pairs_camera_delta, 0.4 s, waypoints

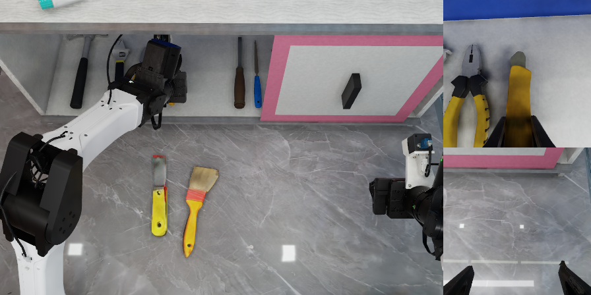R 342 77 796, 1 -18 98, 100 0 -1, 92. L -121 -153 939, 6 -30 95, 100 5 -4, 28. Camera 879, -1 -42 -91

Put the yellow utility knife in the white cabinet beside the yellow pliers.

R: position x=+0 y=+0 z=+0 rotation rx=+0.0 ry=+0.1 rz=+0.2 grip=+1 | L: position x=-4 y=+2 z=+22 rotation rx=-0.4 ry=-1.1 rz=-1.5 grip=-20
